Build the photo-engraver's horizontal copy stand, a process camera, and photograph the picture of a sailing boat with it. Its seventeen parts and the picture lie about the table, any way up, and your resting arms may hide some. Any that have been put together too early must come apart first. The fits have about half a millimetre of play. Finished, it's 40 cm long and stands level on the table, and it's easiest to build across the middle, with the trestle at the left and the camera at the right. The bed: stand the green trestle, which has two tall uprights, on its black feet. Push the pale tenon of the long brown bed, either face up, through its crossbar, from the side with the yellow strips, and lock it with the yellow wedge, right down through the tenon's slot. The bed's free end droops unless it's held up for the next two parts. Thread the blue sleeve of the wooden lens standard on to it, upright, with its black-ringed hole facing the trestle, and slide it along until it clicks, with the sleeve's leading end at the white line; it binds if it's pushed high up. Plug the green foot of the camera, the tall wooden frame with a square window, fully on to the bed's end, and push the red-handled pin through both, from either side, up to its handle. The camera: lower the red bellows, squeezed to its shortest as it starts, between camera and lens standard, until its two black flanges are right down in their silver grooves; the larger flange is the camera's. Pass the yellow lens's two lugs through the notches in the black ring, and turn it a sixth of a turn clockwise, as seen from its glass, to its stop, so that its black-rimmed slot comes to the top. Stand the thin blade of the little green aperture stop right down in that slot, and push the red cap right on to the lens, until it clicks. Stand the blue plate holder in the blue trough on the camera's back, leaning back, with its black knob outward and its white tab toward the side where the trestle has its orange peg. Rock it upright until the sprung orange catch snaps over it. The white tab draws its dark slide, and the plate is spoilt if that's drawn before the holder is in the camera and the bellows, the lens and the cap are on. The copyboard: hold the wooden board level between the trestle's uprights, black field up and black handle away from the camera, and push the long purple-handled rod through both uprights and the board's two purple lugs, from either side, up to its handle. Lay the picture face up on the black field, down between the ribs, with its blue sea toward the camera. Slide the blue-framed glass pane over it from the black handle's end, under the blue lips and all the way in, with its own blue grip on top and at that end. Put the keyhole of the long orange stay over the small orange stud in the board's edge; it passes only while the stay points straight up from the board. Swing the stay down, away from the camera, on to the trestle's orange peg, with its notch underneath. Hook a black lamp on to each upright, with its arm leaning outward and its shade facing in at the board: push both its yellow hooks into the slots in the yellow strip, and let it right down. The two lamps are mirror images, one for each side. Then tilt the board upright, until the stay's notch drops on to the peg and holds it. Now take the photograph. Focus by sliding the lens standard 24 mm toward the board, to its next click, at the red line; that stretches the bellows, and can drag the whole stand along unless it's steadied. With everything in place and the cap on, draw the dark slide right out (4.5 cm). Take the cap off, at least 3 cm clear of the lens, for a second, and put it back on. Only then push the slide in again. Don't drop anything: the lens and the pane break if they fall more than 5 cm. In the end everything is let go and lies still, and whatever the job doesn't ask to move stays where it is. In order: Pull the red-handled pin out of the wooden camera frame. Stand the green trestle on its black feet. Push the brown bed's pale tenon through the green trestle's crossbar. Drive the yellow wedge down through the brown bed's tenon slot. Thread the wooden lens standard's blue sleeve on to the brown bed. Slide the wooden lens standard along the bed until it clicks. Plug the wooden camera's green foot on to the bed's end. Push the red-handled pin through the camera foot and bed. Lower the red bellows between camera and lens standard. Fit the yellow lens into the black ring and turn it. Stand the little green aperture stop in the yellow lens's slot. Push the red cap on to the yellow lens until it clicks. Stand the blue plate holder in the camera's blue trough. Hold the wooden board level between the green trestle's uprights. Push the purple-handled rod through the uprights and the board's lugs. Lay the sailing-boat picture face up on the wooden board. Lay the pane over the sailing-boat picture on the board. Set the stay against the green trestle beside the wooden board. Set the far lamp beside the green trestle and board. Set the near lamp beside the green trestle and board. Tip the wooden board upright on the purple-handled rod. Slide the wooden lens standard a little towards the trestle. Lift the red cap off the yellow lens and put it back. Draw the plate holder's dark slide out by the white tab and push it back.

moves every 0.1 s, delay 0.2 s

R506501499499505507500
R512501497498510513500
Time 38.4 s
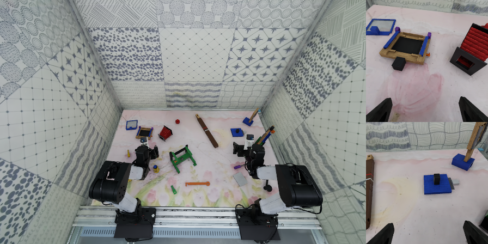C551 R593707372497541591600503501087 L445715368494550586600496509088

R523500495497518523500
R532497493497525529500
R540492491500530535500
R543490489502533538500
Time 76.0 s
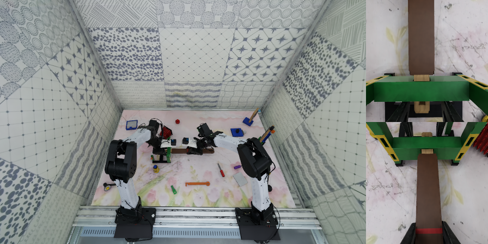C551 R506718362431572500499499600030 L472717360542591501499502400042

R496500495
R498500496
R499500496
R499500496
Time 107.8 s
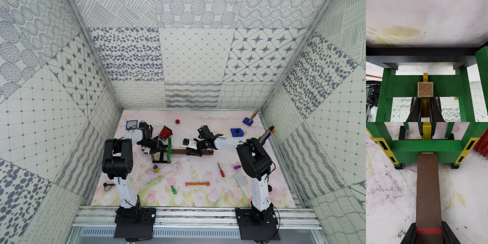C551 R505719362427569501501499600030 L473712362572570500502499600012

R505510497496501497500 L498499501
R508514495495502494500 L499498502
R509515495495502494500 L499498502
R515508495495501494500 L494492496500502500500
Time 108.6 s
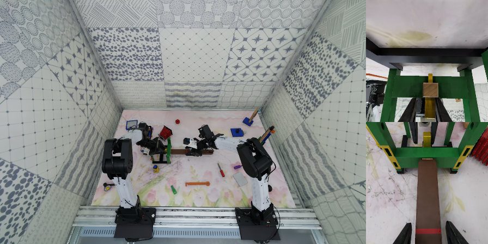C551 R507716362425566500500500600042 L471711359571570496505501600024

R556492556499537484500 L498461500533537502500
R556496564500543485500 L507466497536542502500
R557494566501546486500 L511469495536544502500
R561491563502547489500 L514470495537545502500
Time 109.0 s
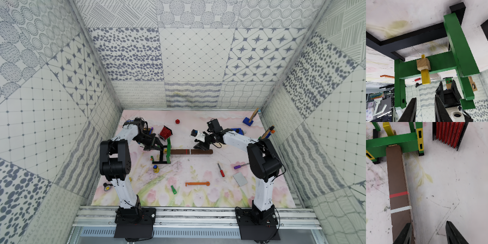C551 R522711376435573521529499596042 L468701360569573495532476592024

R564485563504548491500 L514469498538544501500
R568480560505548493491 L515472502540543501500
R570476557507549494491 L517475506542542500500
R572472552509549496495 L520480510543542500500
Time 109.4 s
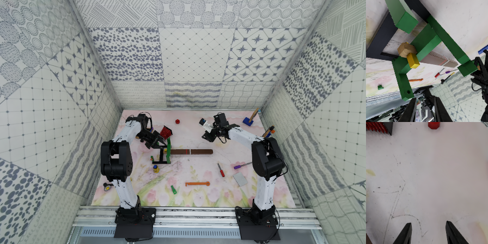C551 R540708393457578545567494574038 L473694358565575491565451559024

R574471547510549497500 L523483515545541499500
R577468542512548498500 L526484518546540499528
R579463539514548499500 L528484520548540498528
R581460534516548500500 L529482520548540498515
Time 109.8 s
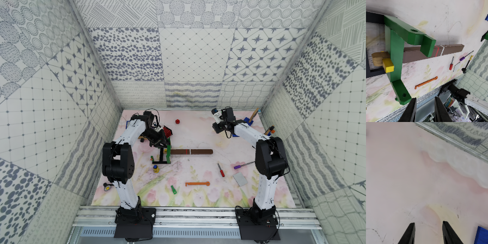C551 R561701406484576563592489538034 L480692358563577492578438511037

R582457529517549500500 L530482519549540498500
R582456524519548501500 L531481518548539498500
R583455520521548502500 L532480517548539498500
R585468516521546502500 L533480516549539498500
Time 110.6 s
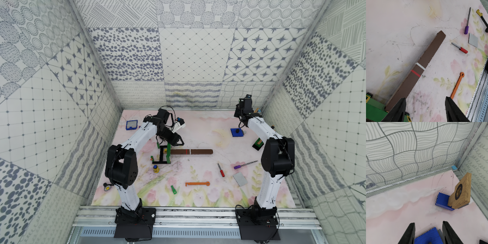C551 R607682419541556573588497453034 L499688360564577503546465418052

R537506503507518499500 L529539512536535498500
R523502503505512498500 L520551509526529499500
R515499503504509497500 L516558506518523500500
R511500503503507496500 L512544503512517499500
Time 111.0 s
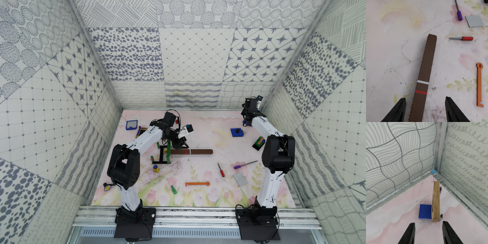C551 R619685419551553567579502439034 L506698360566575503514491401052

R510502503502506496500 L510529502509512498500
R509503503502506496500 L509512505508508497500
R509504502501505497500 L508504506507506496500
R507503502501505497500 L508502506506504496500
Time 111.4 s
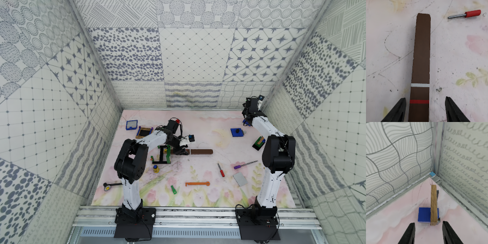C551 R620684419553551567578502437034 L506710358564577498503495400052

R505500501501503498500 L508502505505504497500
R504497501 L507502505504503497500
R502497500 L507501505504503497500
R500498500 L506500504503503497500
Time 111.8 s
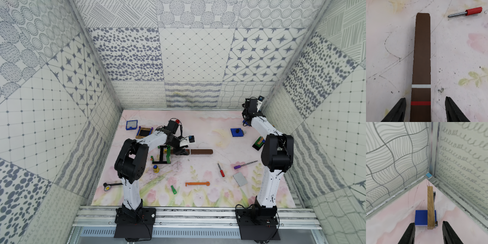C551 R622685419557550565575501434034 L507711359565576499501498400052

L505499502502502498500
L504498501
L503498501
L502498501
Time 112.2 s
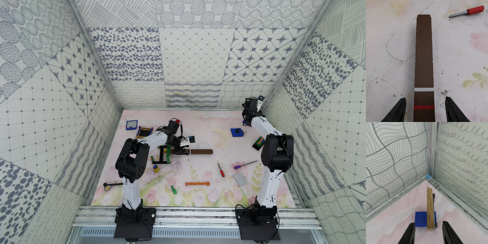C551 R622685420557549565575501434034 L508711359566575500499501400052

hold
hold
L500498501
L500498501
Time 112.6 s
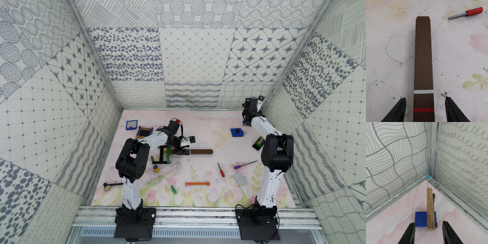C551 R622685420557549565575501434034 L509711359566575500499501400052

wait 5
R507506506 L500505503501499496500
R512512512 L501509505502498493500
R512512513 L500510504502498494500
R512517515 L498516501500498496500
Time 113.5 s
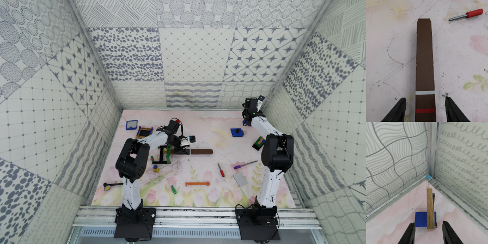C551 R623685420557549566575502433034 L510711360568573501498503400052

R509517514 L496516502499498499500
R507514515 L495517501
R506511513 L495515499
R506510511499499499500 L494514498
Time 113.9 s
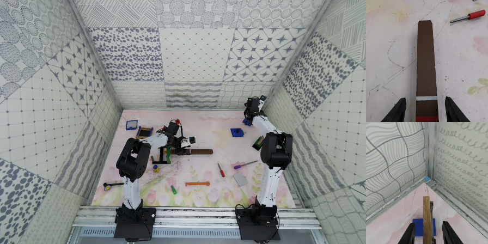C551 R627689424558550565574502433034 L510714361570571502498504400052

R505509510 L494513498
R505510509 L494513498497498501500
R505512508 L494514497497498501500
R506513508 L494514497497498501500
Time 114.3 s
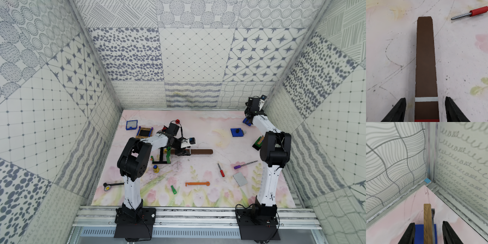C551 R629689426558549565574502433034 L510716360570571502498504400052

R505512508 L494513498497498501500
R503511506 L494511498497498501500
R501509504 L494509498
R499508503 L494507498
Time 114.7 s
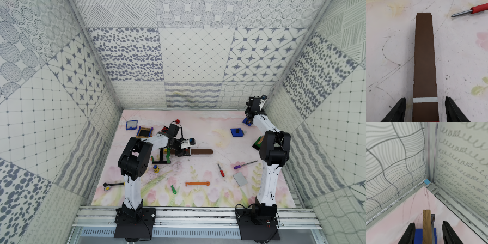C551 R631691428558549565574502433034 L510718360570572501498502400052

R499508503 L494507498
R500508503 L494507498
R499508503 L495506499
R499507502 L497504499
R500504502 L499502500
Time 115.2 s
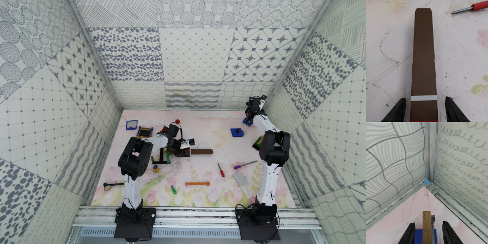C551 R631692428558550565574501433034 L509719360570572500500501400052

hold
hold
hold
hold
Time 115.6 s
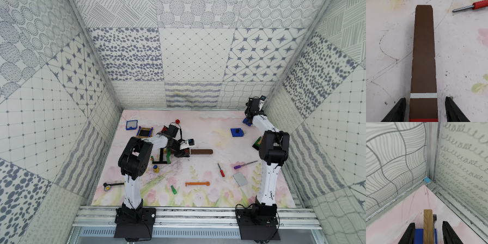C551 R631693428557550565575500434034 L509719360569572500500500400052

hold
R500500500500501500467 L500500500500500500460
R500500500500501500467 L500500500501500500460
R500501499500501500487 L500500500500500500467
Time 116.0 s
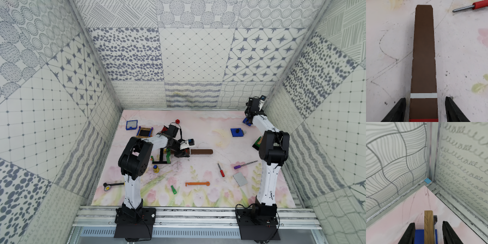C551 R631693429557550565575500434014 L509720360569572500500500400033

R500501499500501500491 L500500499500500500471
R500501498500501500491 L500500499500500500471
R500501498500501500491 L500500499500500500471
hold
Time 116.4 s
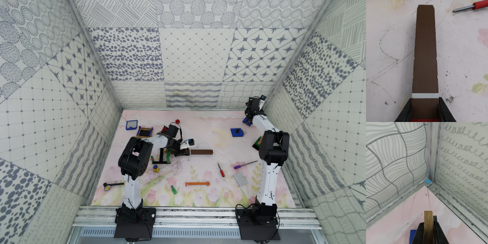C551 R631693429558550565575501433011 L509720360570572501500501400030

hold
hold
hold
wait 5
L500498499500501498490
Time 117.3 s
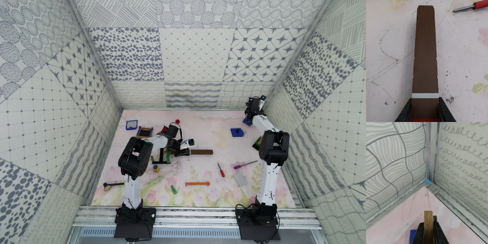C551 R631693429558549565574501433011 L509720360570572501500501400030

L500495499500501496490
L500495499500500496490
L500496499500500497490
L500496499
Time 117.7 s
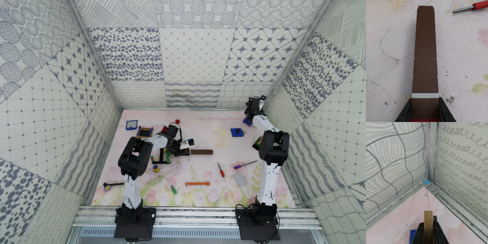C551 R631693429558549565574501433011 L509720360571571501500501400030

L500496499
L500496499
L500496499
L500497499
L500497500
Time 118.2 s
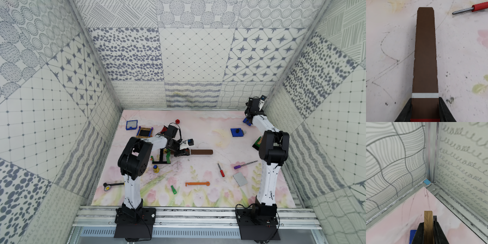C551 R631693429558549565574501433011 L509719360572570501500501400030

L500497500
L500497500
L500497500
L500497501
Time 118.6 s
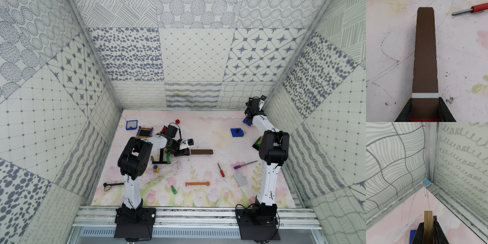C551 R631693429558549565574501433011 L509719360572569501500501400030

L500497501
L500498501
L500498502
L500498502
L500498502
L500498502
L500498502
L500498501
L500498502
L500498501
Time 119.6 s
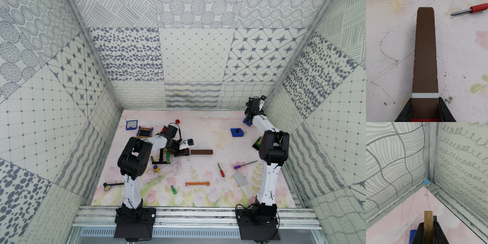C551 R631693428558549564574501433011 L509719359572569500500500400030

L500498501
L500498501
L500498501
R498493499499499500490 L500498501
R496485498498499500490
R480472493500495500490 L501499501
R465460490502491500490 L501499502
R445451483505487499490 L501499502
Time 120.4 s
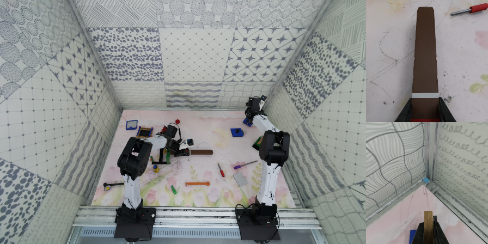C551 R631693427558552563574499433011 L508719359572569500500500400030

R432443482509483499490 L501499502
R429439478513482499490 L501499502
R432439475515482499490 L501499502
R438445471516483500490 L501499502
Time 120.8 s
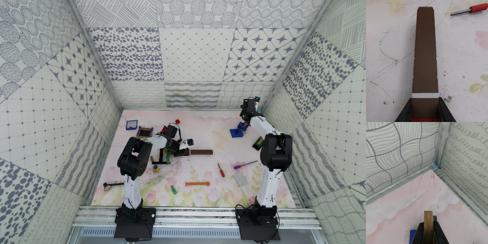C551 R611688416546558567584495446011 L508719359572569500500500400030

R441449469517483500490 L501499502
R443457465517482501490 L501499502
R445462462516481502490
R449470458515480503490
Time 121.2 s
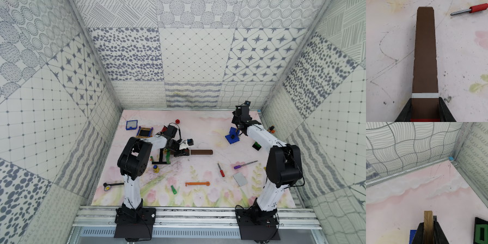C551 R591683400532558575593496463011 L508719359572569500500500400030

R452478456513480504490 L501499502
R456486455513480504490
R458489457513481504490
R463489465513484505490
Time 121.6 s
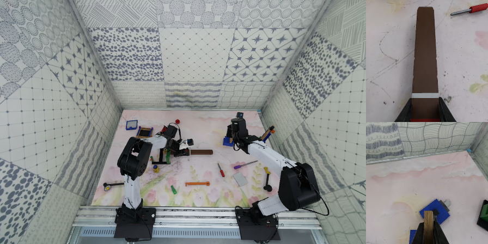C551 R576687379515560579599497484011 L508719359572569500500500400030

R466487474513487505490
R470480492514492505490
R471478503512495505490
R479478511511498504490
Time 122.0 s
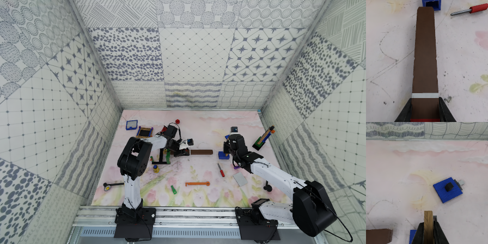C551 R567692363501560580600498500011 L508719359572569500500500400030

R488478514511501504490
R493478515511502504490
R494478516510503504490
R494478515510503504490
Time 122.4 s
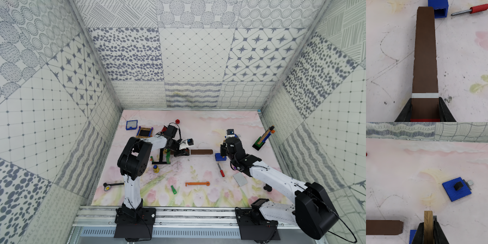C551 R563692362498559581600498504011 L509719359572569500501500400030

R494478515510503504490
R495478515510502504490
R496479513509502504490
R496479512508501504490
R496482509507501504490
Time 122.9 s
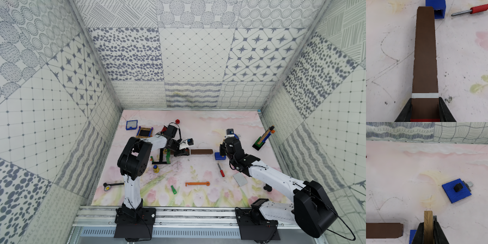C551 R562691364499557582600498502011 L509719359572569500501500400030

R497488506504500503490
R499496502
hold
hold
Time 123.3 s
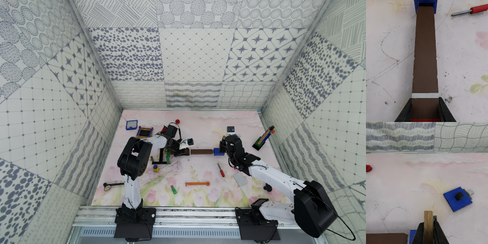C551 R561687366498551586600501501011 L509719359572569500501500400030

hold
R499501499
R498501498
R496501498
R495501498
R494501498
R494501499
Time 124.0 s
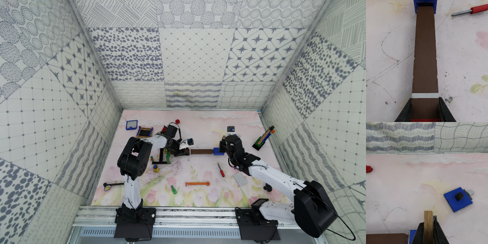C551 R561687366498551586600502501011 L509719360572569501501500400030

R495502499
R496503499
R495503499
R495502499
